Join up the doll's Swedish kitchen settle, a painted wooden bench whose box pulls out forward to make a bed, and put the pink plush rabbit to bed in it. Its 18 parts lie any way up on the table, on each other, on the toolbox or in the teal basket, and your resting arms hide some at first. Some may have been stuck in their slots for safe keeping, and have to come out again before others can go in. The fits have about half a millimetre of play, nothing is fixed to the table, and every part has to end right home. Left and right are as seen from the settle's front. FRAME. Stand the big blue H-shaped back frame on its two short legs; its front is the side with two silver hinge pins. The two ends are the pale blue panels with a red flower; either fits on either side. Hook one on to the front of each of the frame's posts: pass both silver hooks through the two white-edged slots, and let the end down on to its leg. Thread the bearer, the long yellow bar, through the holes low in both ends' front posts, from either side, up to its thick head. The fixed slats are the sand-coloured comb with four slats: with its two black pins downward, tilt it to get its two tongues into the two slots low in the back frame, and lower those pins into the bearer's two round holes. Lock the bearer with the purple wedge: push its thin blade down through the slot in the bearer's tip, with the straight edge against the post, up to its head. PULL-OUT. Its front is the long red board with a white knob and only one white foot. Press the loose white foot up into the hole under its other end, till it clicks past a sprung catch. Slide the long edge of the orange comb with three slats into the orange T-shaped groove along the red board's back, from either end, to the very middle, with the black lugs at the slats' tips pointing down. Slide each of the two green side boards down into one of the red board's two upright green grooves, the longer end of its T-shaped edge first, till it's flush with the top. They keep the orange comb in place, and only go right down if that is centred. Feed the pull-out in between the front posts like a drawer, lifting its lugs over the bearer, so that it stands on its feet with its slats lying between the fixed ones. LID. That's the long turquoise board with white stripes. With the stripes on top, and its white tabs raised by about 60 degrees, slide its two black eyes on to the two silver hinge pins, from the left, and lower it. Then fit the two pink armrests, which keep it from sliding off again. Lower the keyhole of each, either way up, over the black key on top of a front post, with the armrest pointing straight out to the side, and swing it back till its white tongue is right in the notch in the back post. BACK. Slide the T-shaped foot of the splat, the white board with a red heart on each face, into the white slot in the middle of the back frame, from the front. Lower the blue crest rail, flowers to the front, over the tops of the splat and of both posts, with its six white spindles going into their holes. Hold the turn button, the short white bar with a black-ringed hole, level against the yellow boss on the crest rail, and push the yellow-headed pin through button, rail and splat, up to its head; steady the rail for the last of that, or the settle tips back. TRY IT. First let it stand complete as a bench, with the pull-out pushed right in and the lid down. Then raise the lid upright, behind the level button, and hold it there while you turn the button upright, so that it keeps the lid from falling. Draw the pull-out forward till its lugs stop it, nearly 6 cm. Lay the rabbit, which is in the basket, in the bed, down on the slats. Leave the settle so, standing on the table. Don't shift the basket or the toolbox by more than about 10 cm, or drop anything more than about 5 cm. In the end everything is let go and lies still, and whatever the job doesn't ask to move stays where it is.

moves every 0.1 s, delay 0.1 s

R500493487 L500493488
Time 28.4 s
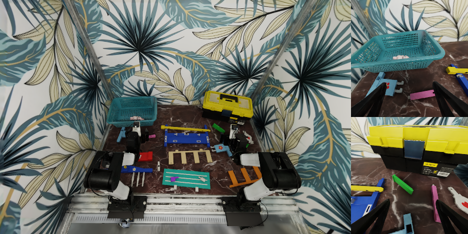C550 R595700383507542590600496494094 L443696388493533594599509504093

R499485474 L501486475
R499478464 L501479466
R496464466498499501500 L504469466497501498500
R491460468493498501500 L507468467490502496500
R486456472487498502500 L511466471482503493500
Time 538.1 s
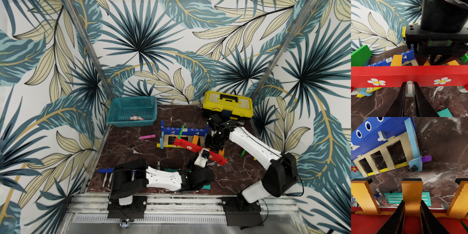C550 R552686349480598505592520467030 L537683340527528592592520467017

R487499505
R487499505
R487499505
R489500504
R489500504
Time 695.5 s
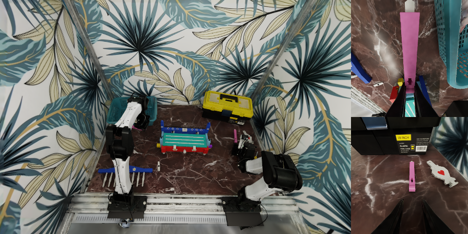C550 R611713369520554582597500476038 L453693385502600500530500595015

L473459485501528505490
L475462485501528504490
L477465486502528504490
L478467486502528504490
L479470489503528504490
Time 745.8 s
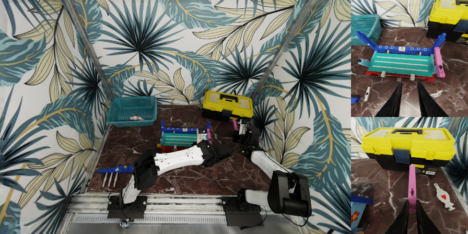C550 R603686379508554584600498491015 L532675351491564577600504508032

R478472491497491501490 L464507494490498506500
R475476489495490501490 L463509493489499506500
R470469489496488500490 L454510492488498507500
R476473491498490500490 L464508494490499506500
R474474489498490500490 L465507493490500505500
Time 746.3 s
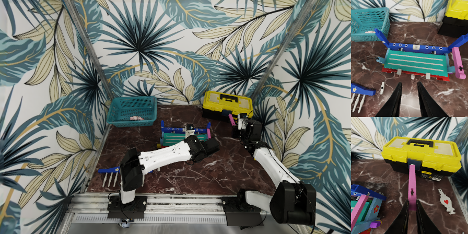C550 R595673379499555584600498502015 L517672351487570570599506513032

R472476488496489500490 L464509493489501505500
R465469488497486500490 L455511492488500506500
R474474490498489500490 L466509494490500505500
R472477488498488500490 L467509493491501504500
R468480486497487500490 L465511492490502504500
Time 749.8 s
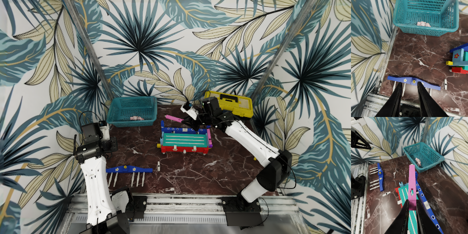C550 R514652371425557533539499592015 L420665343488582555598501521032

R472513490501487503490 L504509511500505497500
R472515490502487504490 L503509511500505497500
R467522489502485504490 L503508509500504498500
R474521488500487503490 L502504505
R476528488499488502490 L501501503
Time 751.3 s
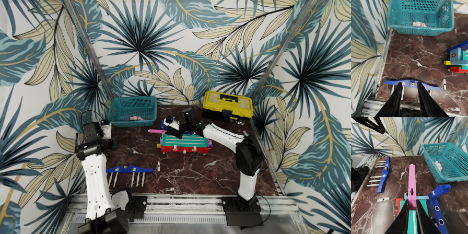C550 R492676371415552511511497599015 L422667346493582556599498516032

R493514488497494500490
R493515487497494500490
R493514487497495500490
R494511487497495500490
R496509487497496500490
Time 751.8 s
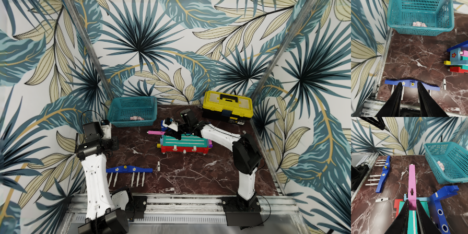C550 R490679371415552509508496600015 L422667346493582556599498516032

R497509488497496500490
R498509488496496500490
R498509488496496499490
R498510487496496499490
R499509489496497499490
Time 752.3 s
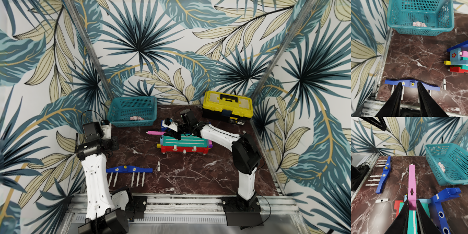C550 R489679370414551508507496600015 L422667346493582556599498516032

R500507491497498499490
R500503496
hold
hold
hold
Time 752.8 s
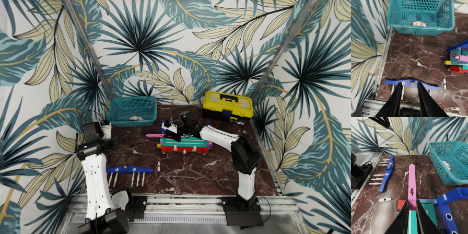C550 R489681368414552504504499600016 L422667346493583556599498516032

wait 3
R501500502
R503501503500502501490
R504502503
R504503503500503502490
R503500504500503502490
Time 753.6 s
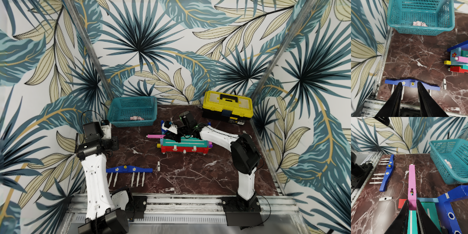C550 R490683367415552504504500600016 L421667346492583556599498516032

R502496506501502503490
R502495506501502502490
R502495505
R502495504
R502495505
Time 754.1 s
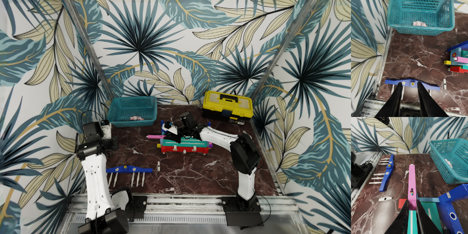C550 R489684367414552504504500600016 L421667346492583556599498516032

R502495504
R501495502
R501496502
R501496501
R501496501
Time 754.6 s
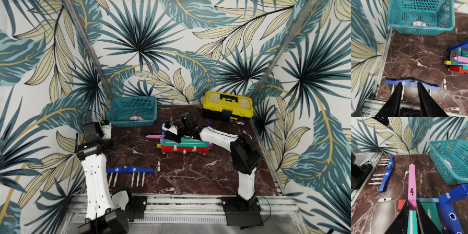C550 R489684367414551504505500600016 L421667346492583556599498516032

R501496501
R501497501
R501497500
R501497500
R500497500
R500497500
R500497500
R500497500
R500497500
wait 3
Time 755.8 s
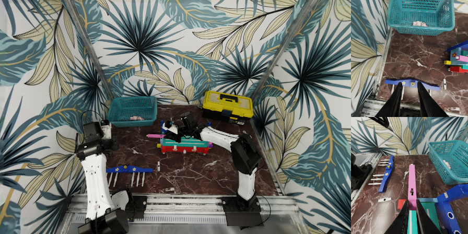C550 R490683368414550505506499600016 L421667346492583556599498516032

hold
R500500501
R500500502
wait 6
R499501501
R499504501
R499505501
R500506501
R499507500
R499509500
R499511500
R499514500
R500518499
R500522499
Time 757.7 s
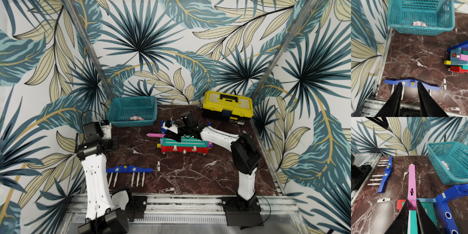C550 R490682368413549506506498600016 L421667346492583556599498516032

R501523498
R501523498
R501523498498500498490
R501524498497500498490
R501525498497500498490
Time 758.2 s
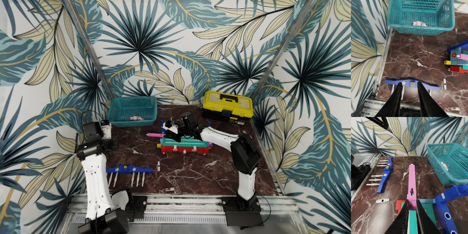C550 R490683369413548507506497600016 L421667346492583556599498516032

R501525498497500498490
R501526497497500497490
R501525497497500497490
R501524498497500497490
R501523498497500497490
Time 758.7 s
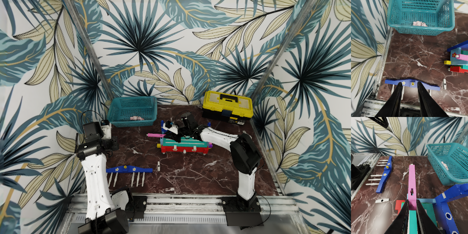C550 R490683369413548507506497600016 L421667346492583556599498516032

R501523497497500497490
R501523497497500497490
R501520497497500498490
R502519498497500497490
R500500500500500500490
hold
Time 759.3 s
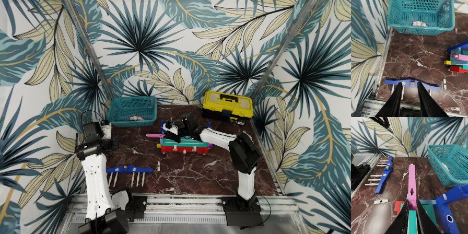C550 R489684369411546506505496600016 L421667346492583556599498516032

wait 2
R500499499498501498490
R499497497497502496490
R501496497497502495490
R503496497497502495490
R502496496498501496490
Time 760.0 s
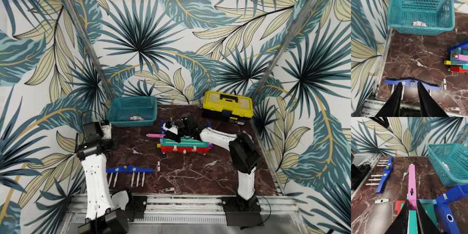C550 R489684369412547506505497600016 L421667346492583556599498516032

R501497496498501497490
R501497497
R500496497
R500496497
R500496497
R500496497
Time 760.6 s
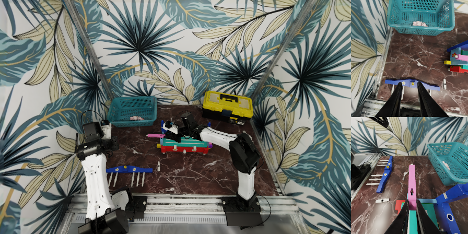C550 R489684369413548506505498600016 L421667346492583556599498516032

R501496497
R501497498
R501497498
R500497498
R500497499
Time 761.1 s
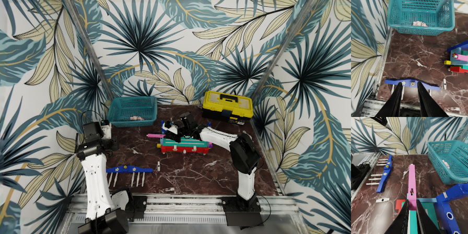C550 R489684368414550506506498600016 L421667346492583556599498516032

R500497499
R500497500
R500498500
R500498500
R500498500
R500498500
R500498500
R500498500
R500498500
hold
R499497501
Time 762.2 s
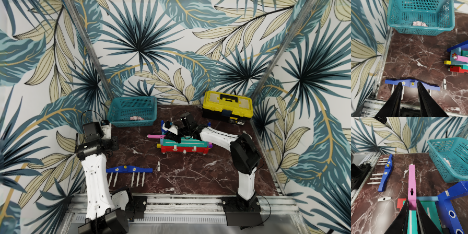C550 R490685368415552505507500600016 L421667346492583556599498516032

R498496502
R498496502
R498496502
R498496502
R498496502
R498496502
R499496501
R499497501
R499498500
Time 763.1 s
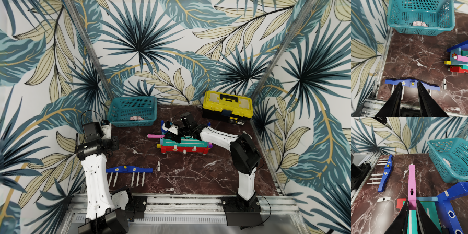C550 R490684368414551506507500600016 L421667346492583556599498516032

hold
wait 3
R500501499
R501502500
R501503500
R501504500
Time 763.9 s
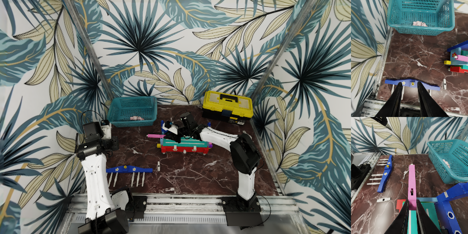C550 R490684368414551506506499600016 L421667346492583556599498516032

R500505500
R500506501
R500507501
R500509501
R500510501
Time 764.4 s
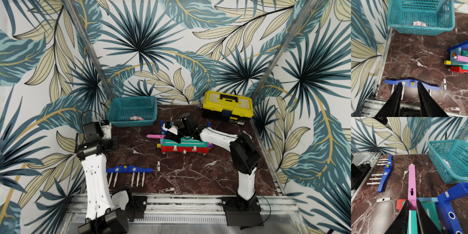C550 R490685368414550506506499600016 L421667346492583556599498516032

R501512501
R500512501
R500512501
R500512501
R500513501
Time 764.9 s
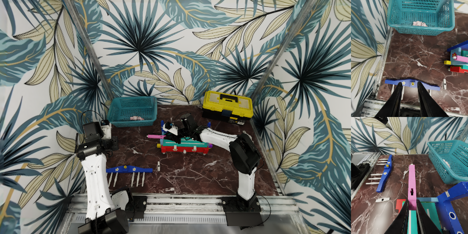C550 R490685368413549507506498600016 L421667346492583556599498516032

R501514501
R500515501
R500514501498501498490
R500514501498501498490
R501514501498501498490
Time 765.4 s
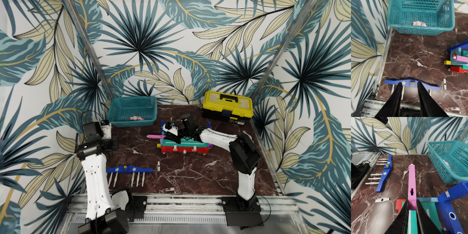C550 R490686368413549507506497600016 L421667346492583556599498516032

R501513501498501497490
R501513501498501497490
R500512501498501497490
R500511501498501498490
R501506501
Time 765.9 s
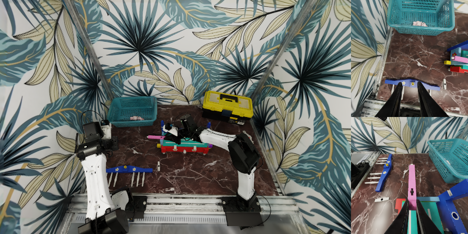C550 R490688368414550506506498600016 L421667346492583556599498516032

R501502501
hold
hold
R501501499500507500490
R500501498500514500490
R500500496500520501490
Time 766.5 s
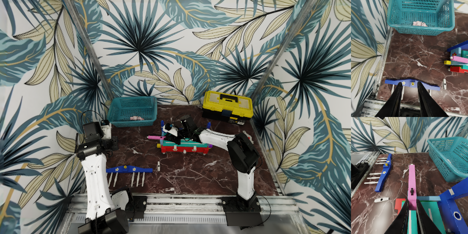C550 R489689368413549508509499600016 L421667346492583556599498516032

R501500496500524500490
R501501497499526500490
R501501498499526500490
R500501498498527500490
R501501498498527500490
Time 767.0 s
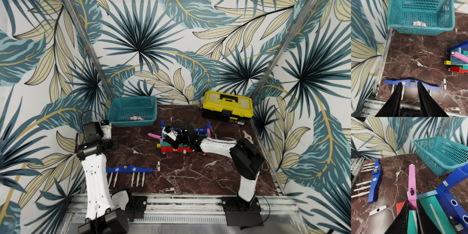C550 R489689366419548532536498593016 L421667346492583556599498516032

R501501498498527500490
R501501498498526500490
R501501498498526500490
R502501497498526500490
R502501497498526501490
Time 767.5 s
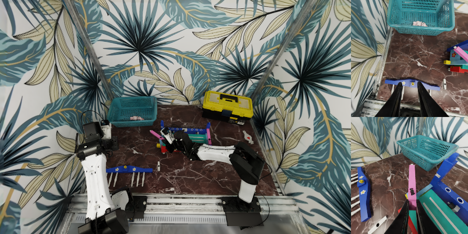C550 R487689364433549556563498578016 L421667346492583556599498516032

R502501498498526501490
R501501500499527501490
R500501501499527500490
R500501501499527500490
R501501500498526500490
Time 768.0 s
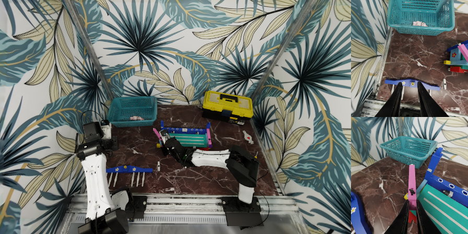C550 R486689362452548574584499555016 L421667346492583556599498516032

R501501501498526500490
R501501501499525501490
R501501501499523501490
R502501500499521501490
R501501500499520501490
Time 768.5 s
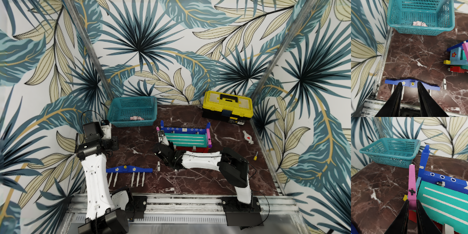C550 R484689361476549584596499528016 L421667346492583556599498516032

R501501500499519501490
R502501500500514501490
R503501500500508501490
R504501499500504500490
R503501499
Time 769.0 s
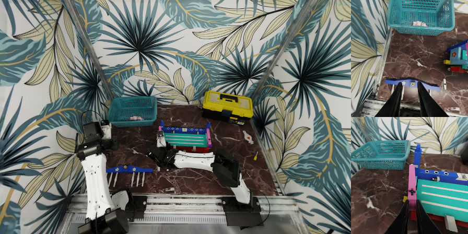C550 R483689362490549587599501511016 L421667346492583556599498516032

R502501499
R502500499
hold
hold
hold
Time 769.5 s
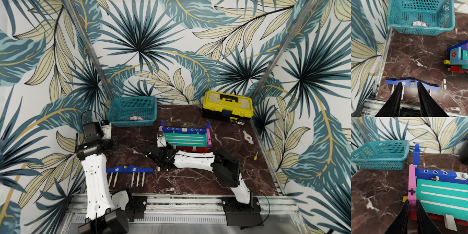C550 R483689361491549587600501510016 L421667346492583556599498516032

hold
hold
hold
R500500501499502499490
R498500502499503498490
R498500502499504499490
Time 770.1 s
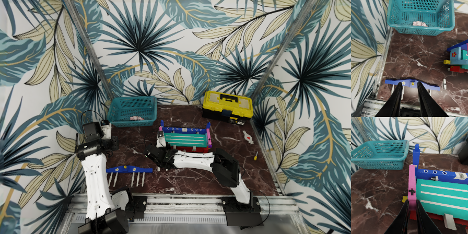C550 R483689361493549587600499509016 L421667346492583556599498516032

R499500501499504500490
R500500500500503501490
R500500500501503501490
R500500500500503501490
R500500501500503501490
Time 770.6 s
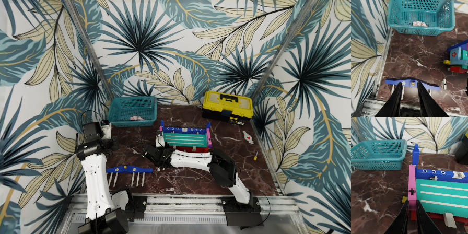C550 R483689362497549587600498505016 L421667346492583556599498516032

R500500501499503501490
R501500501499503501490
R500500501500503501490
R500500501501503500490
R500500501501505500490
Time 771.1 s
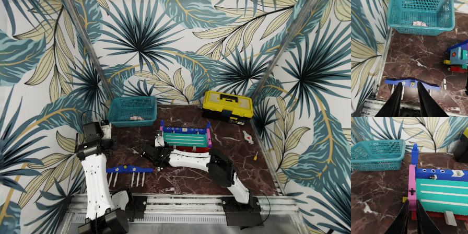C550 R482689362499550587600499501016 L421667346492583556599498516032

R500500501500507500490
R501500501500508500490
R501500501500509501490
R501500500501506501490
R502500500501504500490
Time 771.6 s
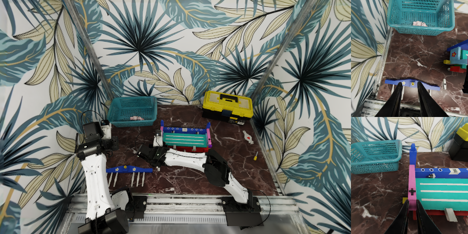C550 R481689362507550586600498493016 L421667346492583556599498516032

hold
hold
hold
hold
hold
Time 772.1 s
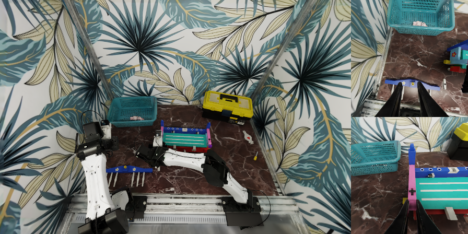C550 R481689362508549587600499491016 L421667346492583556599498516032

hold
R500501501
R500500501500500500518
R500500501500500500518
R500500501500500500515
R498498501
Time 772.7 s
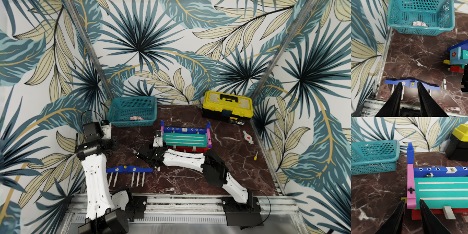C550 R482690362510549586599497491032 L421667346492583556599498516032

R497497501
R497497501
R497497501
R498497501
R498497501
R499498500
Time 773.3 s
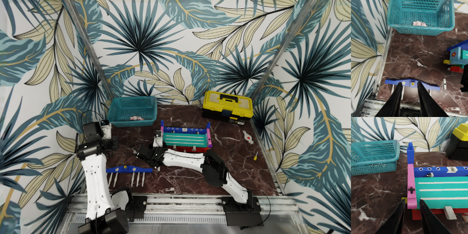C550 R482690362510549587600498490032 L421667346492583556599498516032

R499498500
hold
hold
hold
hold
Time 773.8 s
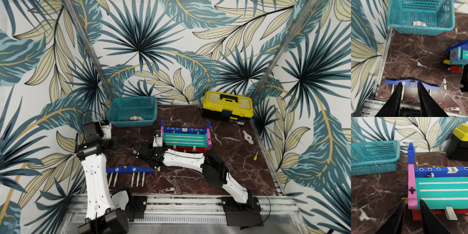C550 R482690362509549587600498491032 L421667346492583556599498516032

R499494491
R499490483
R499485476
R498482470
R513477481497502498540
R529474495495504496540
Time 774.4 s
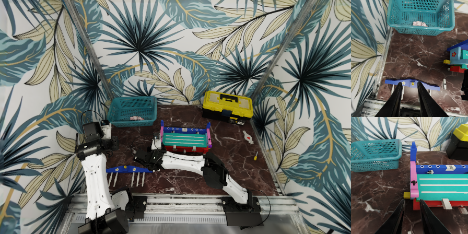C550 R480687356508550586600497493042 L421667346492583556599498516032

R543471506493505494523
R536474506494505496500
R539476506492504495500
R540483503490503493500
R544483503488502493500
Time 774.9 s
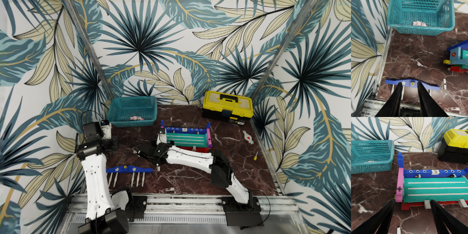C550 R490679358515555582599491488074 L421667346492583556599498516032

R548482503487502493500
R552484505487502492500
R551488504487501491500
R551494502486500491500
R550497502485499492500
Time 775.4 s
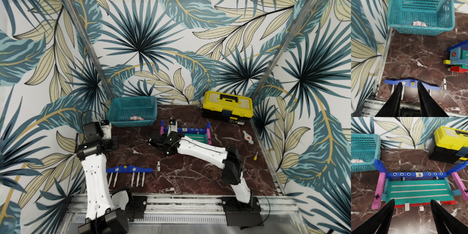C550 R506672361521564573598484486074 L421667346492583556599498516032

R549497502485498493500
R549497502485498495500
R548499502486497495500
R547501501486497496500
R546503501486497497500
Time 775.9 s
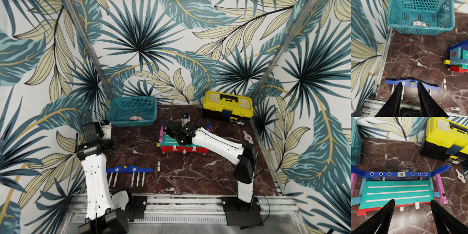C550 R525670365526574562596476488074 L421667346492583556599498516032

R544505502487496498500
R543505502487496499500
R542506502488495500500
R540506503489495501500
R539506502490494502500
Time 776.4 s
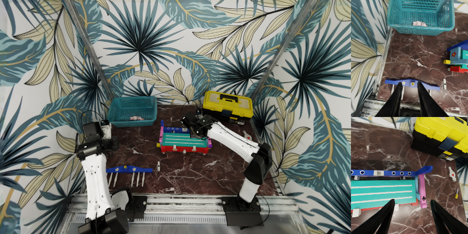C550 R545671369528582550596472492074 L421667346492583556599498516032

R538506503490494503500
R538507504491494504500
R536507504492493504500
R536508504492493505500
R535508505493492505500
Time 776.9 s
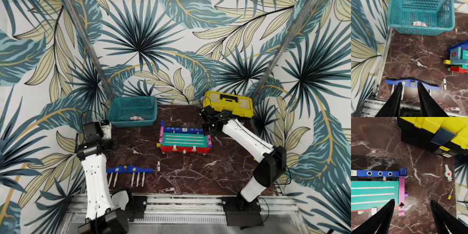C550 R563674372525588541597474497074 L421667346492583556599498516032

R534508505494492506500
R534508505495492506500
R533508505495492506500
R532508506496491507500
R532509506497491507500
